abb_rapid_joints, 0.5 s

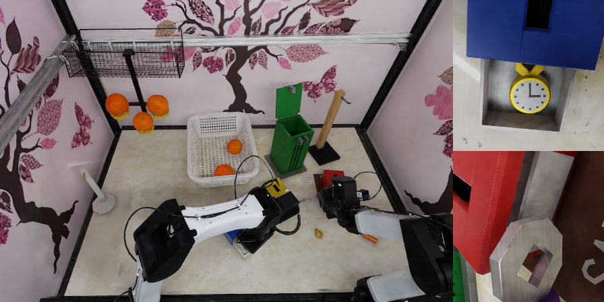R joints 7 84 27 14 9 83, 349 -284 51, 73 -6 -68, -68 -22 -70, 24. L joints -63 109 84 -65 -4 -104, 170 -3 90, 7 5 -100, 66 -75 1, 39. Camera -139 77 873, 65 -1 -76, -2 -100 -1
T_ROB_R: MoveAbsJ [7.1,84.0,26.6,13.6,9.0,82.7], vmax, fine, tool0;
T_ROB_R: g_MoveTo 23.9;
T_ROB_L: MoveAbsJ [-63.0,109.0,84.1,-65.3,-4.1,-103.9], vmax, fine, tool0;
T_ROB_L: g_MoveTo 39.2;

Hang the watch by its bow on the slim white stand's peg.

T_ROB_R: g_MoveTo 0.0;
T_ROB_L: MoveAbsJ [-61.2,111.1,80.2,-59.8,-3.8,-102.4], vmax, fine, tool0;
T_ROB_L: g_MoveTo 38.4;
